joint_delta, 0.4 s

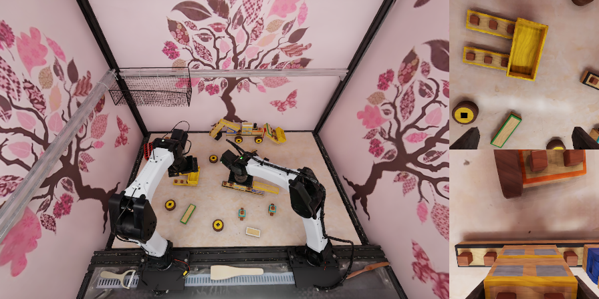R joints 46 120 97 -60 13 59, 327 -27 80, 24 -7 -97, -26 -97 1, 63. L joints -11 93 85 -69 4 -21, 327 227 178, 20 -10 -97, 14 -98 13, 79. Camera -123 63 887, 63 -1 -77, -2 -100 0

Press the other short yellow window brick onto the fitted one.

R501494495508502500486 L500500500500500500501
